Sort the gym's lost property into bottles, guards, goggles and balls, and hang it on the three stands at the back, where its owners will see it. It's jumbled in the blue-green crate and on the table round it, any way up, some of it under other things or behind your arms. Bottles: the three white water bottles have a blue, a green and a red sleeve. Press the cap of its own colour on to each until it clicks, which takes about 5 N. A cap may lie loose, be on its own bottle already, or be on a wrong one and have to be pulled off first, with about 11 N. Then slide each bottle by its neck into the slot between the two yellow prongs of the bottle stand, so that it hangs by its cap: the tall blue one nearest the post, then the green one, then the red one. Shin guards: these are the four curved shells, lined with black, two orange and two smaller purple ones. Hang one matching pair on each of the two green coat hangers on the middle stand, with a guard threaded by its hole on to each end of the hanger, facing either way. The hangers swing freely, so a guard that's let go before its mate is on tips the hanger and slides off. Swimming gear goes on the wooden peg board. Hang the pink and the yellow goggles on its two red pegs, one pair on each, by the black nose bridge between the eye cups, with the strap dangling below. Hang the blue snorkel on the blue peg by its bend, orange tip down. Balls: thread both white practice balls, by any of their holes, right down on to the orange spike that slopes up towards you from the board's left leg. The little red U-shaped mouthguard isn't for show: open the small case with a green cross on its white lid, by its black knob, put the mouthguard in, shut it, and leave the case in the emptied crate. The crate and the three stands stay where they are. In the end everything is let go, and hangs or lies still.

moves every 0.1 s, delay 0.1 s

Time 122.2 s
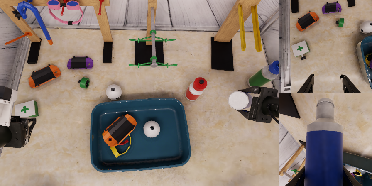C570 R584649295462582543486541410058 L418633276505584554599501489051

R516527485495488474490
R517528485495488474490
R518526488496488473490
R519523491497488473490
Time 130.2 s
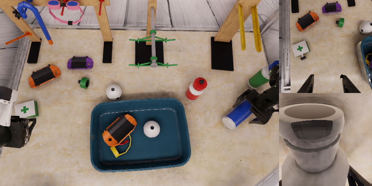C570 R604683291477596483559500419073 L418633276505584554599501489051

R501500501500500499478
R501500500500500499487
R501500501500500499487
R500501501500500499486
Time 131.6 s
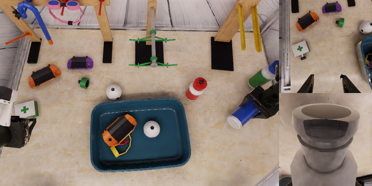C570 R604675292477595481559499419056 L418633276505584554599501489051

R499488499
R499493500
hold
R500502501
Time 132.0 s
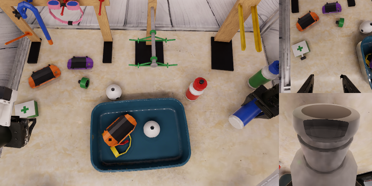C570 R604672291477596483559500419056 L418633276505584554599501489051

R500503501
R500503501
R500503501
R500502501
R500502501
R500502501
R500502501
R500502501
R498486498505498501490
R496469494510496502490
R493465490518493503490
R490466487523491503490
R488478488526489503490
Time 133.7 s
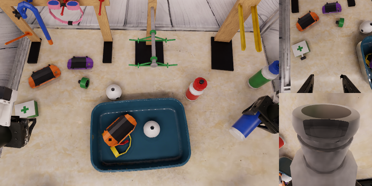C570 R597662281477597508569522431056 L418633276505584554599501489051

R495496513533486498490
R495495517533485496490
R495494520533485495490
R495492523533485495490
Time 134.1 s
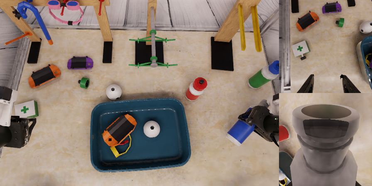C570 R594663279476593527577535447056 L418633276505584554599501489051

R496489525533485494490
R497486527533485493490
R497484528534484493490
R497481529534484492490
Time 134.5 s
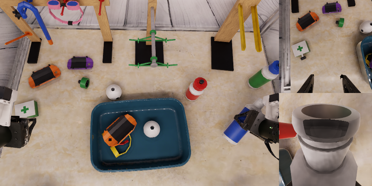C570 R591663281476587544585541466056 L418633276505584554599501489051

R497479530534484492490
R497476530534484491490
R497474530535484491490
R497472529535484490490
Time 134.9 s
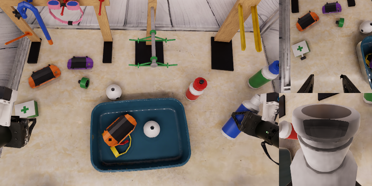C570 R589662285475577559590540487056 L418633276505584554599501489051

R496470529536483490490
R495468528536483489490
R494466526536483489490
R493466523536483488490
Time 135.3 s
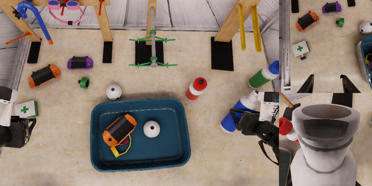C570 R587660290471564571593535507056 L418633276505584554599501489051

R493466521537483488490
R492470518537482488490
R491473516537482487490
R491484513535483488490
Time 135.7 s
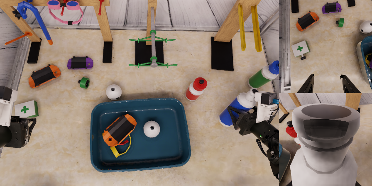C570 R585657293465549580594523526056 L418633276505584554599501489051

R491496510532484488490
R493502508526488491490
R496499507522491492490
R499492507520494493490
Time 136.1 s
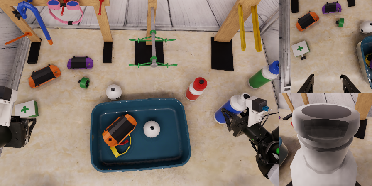C570 R582664294458538582591514540056 L418633276505584554599501489051

R500487507518495493490
R500489505515496494490
R500491504513496495490
R499495503511497496490
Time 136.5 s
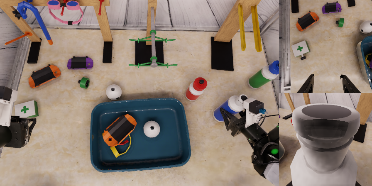C570 R582665295458533584590508542056 L418633276505584554599501489051

R499494502510497497490
R499494501509497497490
R499496501508497497490
R499498500508497498490
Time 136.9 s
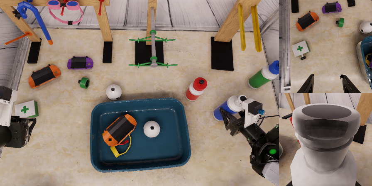C570 R582666296458532585590506543056 L418633276505584554599501489051

R499499500507497498490
R499499499506498498490
R499499498505498498490
R499499497504498499490
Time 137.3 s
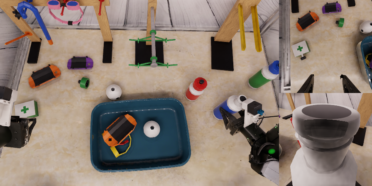C570 R582666296457530585590504544056 L418633276505584554599501489051

R499499498504498499490
R499499498504499499490
R499499498504499499490
R500499498
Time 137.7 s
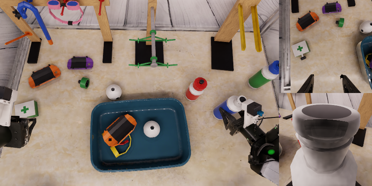C570 R582666296457528586589502545056 L418633276505584554599501489051

hold
hold
hold
hold
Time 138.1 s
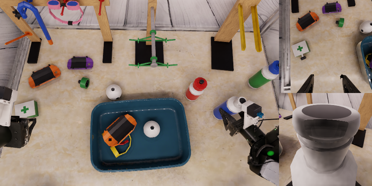C570 R582666295456527586589501545056 L418633276505584554599501489051

R500499500500500500520
R500499501500500500520
R500499501500500500516
hold
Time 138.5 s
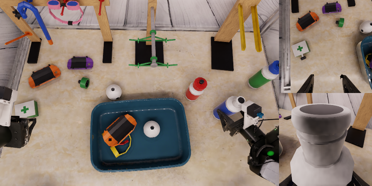C570 R582666295456527586589501545074 L418633276505584554599501489051

hold
hold
R505497493500500500511
R509495485500500500511
R512492477500500500508
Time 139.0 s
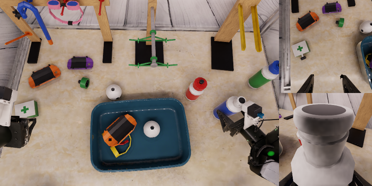C570 R583666295457527586589501545082 L418633276505584554599501489051

R510491471
R506494471
R504498471497497501500
R500500473496496502500
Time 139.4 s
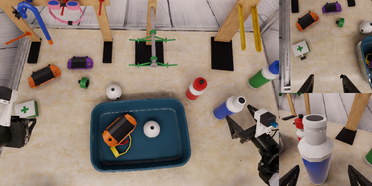C570 R589661288460525588591498542087 L418633276505584554599501489051

R500501474496496503500
R502500476496496502500
R506498478496497502500
R514491485495499500500
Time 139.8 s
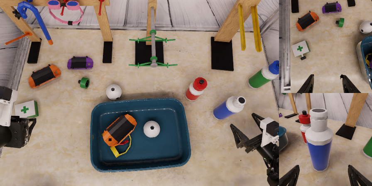C570 R592661281460528587591499542087 L418633276505584554599501489051

R519487490492502500500
R522485504490505499500
R522487514488508499500
R519492517487509500500
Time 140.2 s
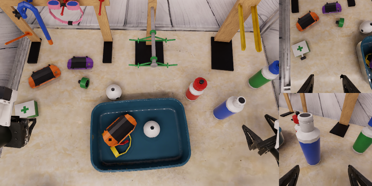C570 R600656280464533588592498538087 L418633276505584554599501489051

R522491522488513501494
R525490525488516502494
R527490525489517502500
R533481532492520501492
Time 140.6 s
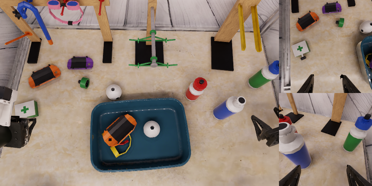C570 R607652286474541587596500529082 L418633276505584554599501489051

R538474536494523500493
R536472539497523500493
R533473538499522501500
R528479533500520502500
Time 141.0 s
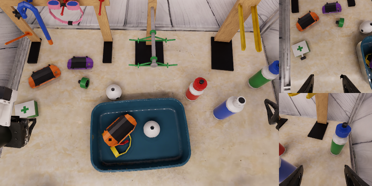C570 R616645297489545589599500512073 L418633276505584554599501489051

R522485524501516502500
R516491522501512501500
R511496522501508500500
R509497524502506499500
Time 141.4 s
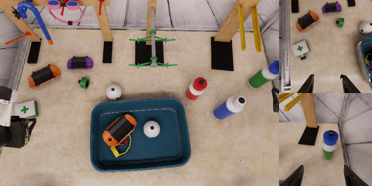C570 R621643304499546589600503499072 L418633276505584554599501489051

R508496522502505498500
R508494519503504498500
R507491517503504498500
R506491516503503498500
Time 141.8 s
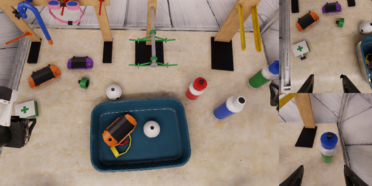C570 R622645308502547588600504496072 L418633276505584554599501489051

R505492515503503498500
R505493516503502498500
R505493514502502498500
R504492512502502498500
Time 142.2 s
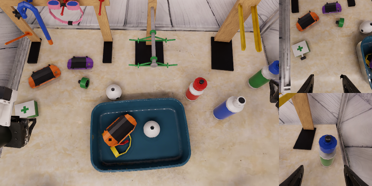C570 R623646311502546589600504495072 L418633276505584554599501489051

R503491509502502498500
R503491507502502498500
R503492507502502498500
R503492507502502498500
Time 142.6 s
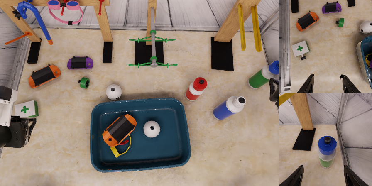C570 R623646312503546589600503495072 L418633276505584554599501489051

R502493506
R502496503
R501498501
hold
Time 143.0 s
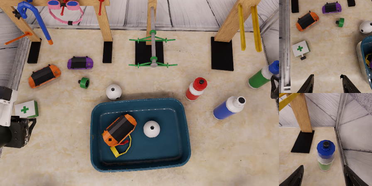C570 R624644314505545589600502493072 L418633276505584554599501489051

hold
hold
hold
R501506511
R502510521501500501500
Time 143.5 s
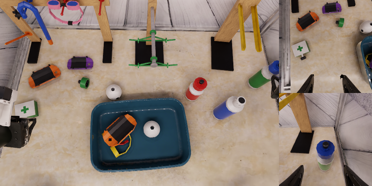C570 R624644314506545589600501493072 L418633276505584554599501489051

R503513526
R503509517
R504503514
R504499513503501499500
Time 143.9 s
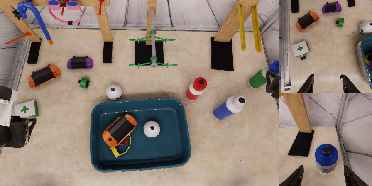C570 R624649320504546589600503494072 L418633276505584554599501489051

R503501514
R501505512
R501505510
R502503509
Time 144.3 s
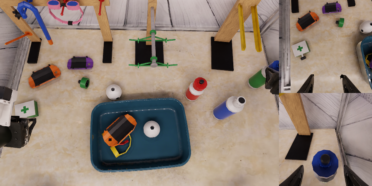C570 R625650325505544590600503494072 L418633276505584554599501489051

R502501509
R502502508
R501503507
R501503504
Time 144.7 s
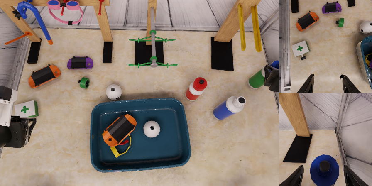C570 R625650327505543590600502493072 L418633276505584554599501489051

R501502502
hold
hold
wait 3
R501501500500500500460
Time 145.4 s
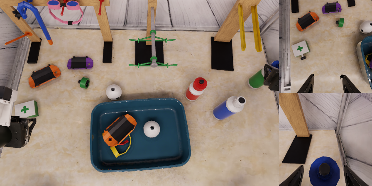C570 R625651328505543590600502493072 L418633276505584554599501489051

R500500500500500500460
R500500499500500500478
R500500499500500500486
R500500499500500500485
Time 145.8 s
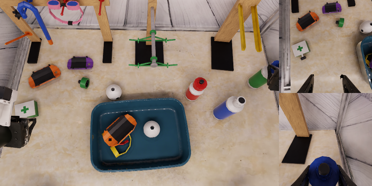C570 R626651328505543590600502493046 L418633276505584554599501489051

R500500499500500500485
R501490499
R502481499
R502468499
R501457498
R501459498
R500464496503501498490
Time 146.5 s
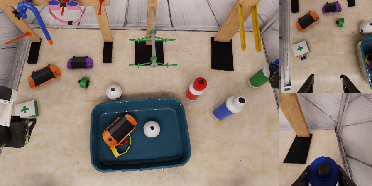C570 R626648329504546588600504493046 L418633276505584554599501489051

R499473496503501498490
R500479496503501499490
R500479497504500498490
R500477498505500498490
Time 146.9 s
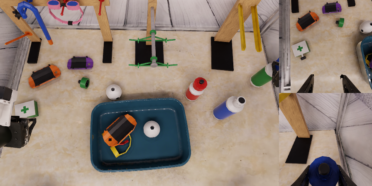C570 R626646328505548588600505492046 L418633276505584554599501489051

R500477499505500498490
R500482500504500498490
R501490501
R501498501
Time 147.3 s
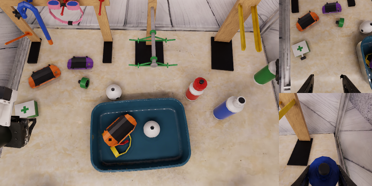C570 R626640328506544590600503492046 L418633276505584554599501489051

hold
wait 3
R493488498501497500490
R487475495502494499490
R483465493503492499490
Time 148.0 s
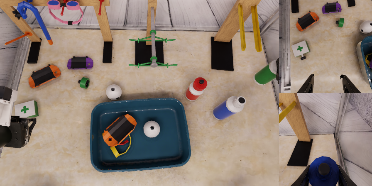C570 R626639328505544590600503493046 L418633276505584554599501489051

R474460489505489498490
R467462486506486497490
R461470483505484497490
R456479481504482498490
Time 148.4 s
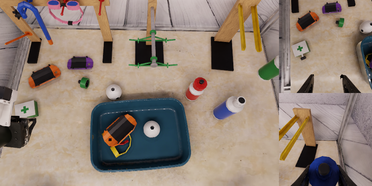C570 R620625325499537593600500501046 L418633276505584554599501489051

R453487480503482498490
R452493478502481498490
R451497478501481497490
R451498478502481497490
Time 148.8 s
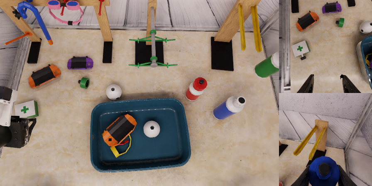C570 R608615320486530594599495516046 L418633276505584554599501489051

R452499478502482497490
R451501477503482497490
R452501477503482496490
R453502477503483496490
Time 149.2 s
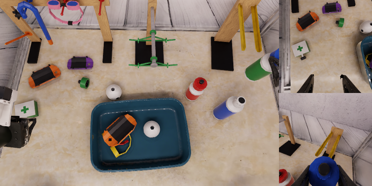C570 R595610315472525593594489531046 L418633276505584554599501489051

R454502478504483495490
R454504478504483495490
R455506478504483495490
R455506478504484495490
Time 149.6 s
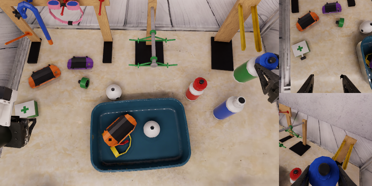C570 R581606309459520589587481545046 L418633276505584554599501489051

R455506478505484495490
R455505479505484495490
R456505479506484494490
R457505479506485494490
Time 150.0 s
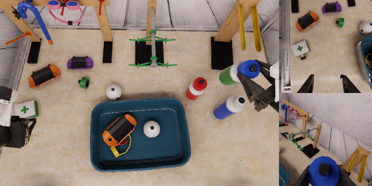C570 R567604302446517582578474557046 L418633276505584554599501489051

R459507479506486494490
R459507479507485494490
R459508479507485494490
R461508480507486495490
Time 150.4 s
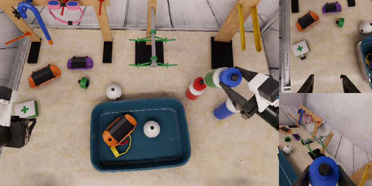C570 R553602296434514574567464565046 L418633276505584554599501489051

R461508480507486495490 L507496500499497497505
R461508479508486495490 L514493500498494493505
R464508481508487495490 L517490500498491491500
R464509481508487495490 L517487498497488488506
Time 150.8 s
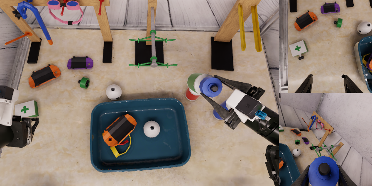C570 R540601289424511564554456572046 L421632277507584553600497491055

R464509482509487495490 L517487496496485487506
R467510484508488496490 L515489495496485487500
R466511485509488496490 L517489494495484487505
R464511485509487496490 L517490493494483486505
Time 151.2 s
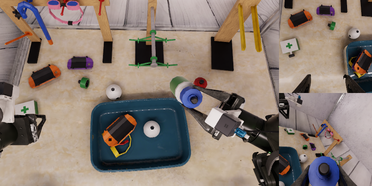C570 R527601282415508552540447575046 L427628276512584553599486500062

R467511488508488496490 L515490494494484488500
R465515490508488496490 L515490493494483487506
R463517491508487497490 L516490491493482487506
R467516492508488497490 L514491491493484489500
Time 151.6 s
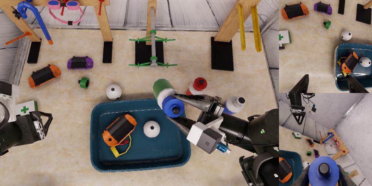C570 R516600277408506539528439574046 L433625275516585550596474513070

R465518492508488498490 L514490491493483489506
R463518491509486498490 L513490490492481488506
R466518491508487498490 L511491490492483490500
R464521491508486498490 L511491489492483489505
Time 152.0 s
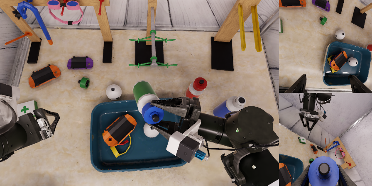C570 R504603273403504525516433573046 L439621273520585548589464527077

R463519491510486499490 L512492488491482489505
R465517491510486500490 L511493488492484490500
R464518491510486500490 L511492488492483491500
R464517490511485502490 L510492487491482491500
